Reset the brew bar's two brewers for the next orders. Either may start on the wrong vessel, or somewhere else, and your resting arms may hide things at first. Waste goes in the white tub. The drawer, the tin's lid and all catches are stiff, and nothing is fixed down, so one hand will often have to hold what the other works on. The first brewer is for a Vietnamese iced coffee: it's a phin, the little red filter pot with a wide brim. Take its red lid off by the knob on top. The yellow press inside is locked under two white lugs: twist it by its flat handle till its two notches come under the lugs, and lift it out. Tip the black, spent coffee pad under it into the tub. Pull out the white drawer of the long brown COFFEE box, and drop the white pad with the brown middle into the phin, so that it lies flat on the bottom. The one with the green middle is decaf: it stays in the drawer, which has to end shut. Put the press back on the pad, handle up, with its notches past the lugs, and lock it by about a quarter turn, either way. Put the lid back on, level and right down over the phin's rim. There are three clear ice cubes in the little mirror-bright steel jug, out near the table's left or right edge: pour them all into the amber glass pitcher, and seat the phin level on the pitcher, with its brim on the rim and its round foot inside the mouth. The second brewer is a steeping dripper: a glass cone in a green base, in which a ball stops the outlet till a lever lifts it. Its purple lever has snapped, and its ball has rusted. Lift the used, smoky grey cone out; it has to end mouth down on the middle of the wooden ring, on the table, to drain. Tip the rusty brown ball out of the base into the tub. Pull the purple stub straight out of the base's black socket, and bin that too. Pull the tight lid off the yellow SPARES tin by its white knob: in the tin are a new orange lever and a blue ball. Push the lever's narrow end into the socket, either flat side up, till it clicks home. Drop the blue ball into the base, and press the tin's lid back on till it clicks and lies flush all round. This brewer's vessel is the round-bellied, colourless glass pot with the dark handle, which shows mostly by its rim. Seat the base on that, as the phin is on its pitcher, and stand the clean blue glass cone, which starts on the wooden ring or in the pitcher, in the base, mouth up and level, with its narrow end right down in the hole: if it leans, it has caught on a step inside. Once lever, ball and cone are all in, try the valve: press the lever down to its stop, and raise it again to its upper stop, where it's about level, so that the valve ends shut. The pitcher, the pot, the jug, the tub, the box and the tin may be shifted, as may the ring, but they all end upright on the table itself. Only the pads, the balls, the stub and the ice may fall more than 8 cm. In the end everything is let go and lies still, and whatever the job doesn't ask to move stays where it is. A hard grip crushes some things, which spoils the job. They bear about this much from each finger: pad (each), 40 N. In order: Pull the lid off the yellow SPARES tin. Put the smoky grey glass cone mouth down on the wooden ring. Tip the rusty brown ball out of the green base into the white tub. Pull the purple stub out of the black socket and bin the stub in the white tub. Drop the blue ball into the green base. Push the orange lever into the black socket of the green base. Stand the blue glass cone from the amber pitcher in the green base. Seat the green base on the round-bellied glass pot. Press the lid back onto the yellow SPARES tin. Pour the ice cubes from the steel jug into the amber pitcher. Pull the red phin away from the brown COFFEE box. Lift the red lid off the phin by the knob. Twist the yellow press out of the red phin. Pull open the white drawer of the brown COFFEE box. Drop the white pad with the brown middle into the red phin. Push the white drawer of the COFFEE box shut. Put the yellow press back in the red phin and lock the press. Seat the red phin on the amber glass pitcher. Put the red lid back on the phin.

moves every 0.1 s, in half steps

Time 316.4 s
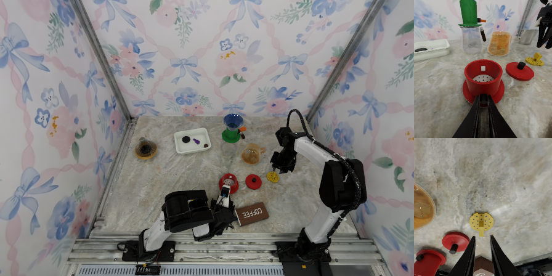C551 R590705363500600501587501450025 L528712341530523593595497470013

L475516497505490505490
L475516497503490508490
L475514495503490508490
L475514495501490508490
